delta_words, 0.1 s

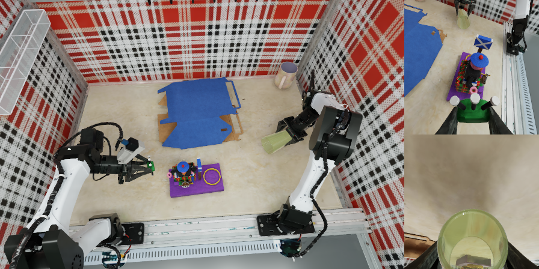R 352 830 480, -38 92 -10, 45 9 -89, 66. L -182 675 283, 86 49 16, 29 -21 -93, 37. Camera 874, 0 86 52, 100 0 0

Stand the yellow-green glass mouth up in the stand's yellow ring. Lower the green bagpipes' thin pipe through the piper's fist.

R left 12 down 7 near 19 tipnear 5 ccw 1 tipleft 4 close 10 L right 11 up 15 near 2 tipaway 12 cw 10 tipright 3 close 10
